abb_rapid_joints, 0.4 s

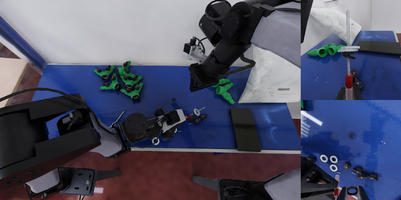R joints 25 105 94 -75 -14 -3, 304 -115 141, -6 26 -96, 47 -85 -25, 14. L joints -59 117 31 80 8 8, 218 -89 79, 38 -92 -13, -92 -37 -13, 10. Camera 58 0 549, 43 6 -90, 7 -100 -4
T_ROB_R: MoveAbsJ [25.4,105.5,94.2,-74.8,-14.3,-2.6], vmax, fine, tool0;
T_ROB_R: g_MoveTo 14.4;
T_ROB_L: MoveAbsJ [-58.5,117.3,31.0,79.9,8.5,8.0], vmax, fine, tool0;
T_ROB_L: g_MoveTo 9.9;

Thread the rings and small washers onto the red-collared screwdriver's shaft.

T_ROB_R: MoveAbsJ [22.9,88.5,84.0,-77.6,-20.7,5.4], vmax, fine, tool0;
T_ROB_R: g_MoveTo 8.5;
T_ROB_L: g_MoveTo 0.0;
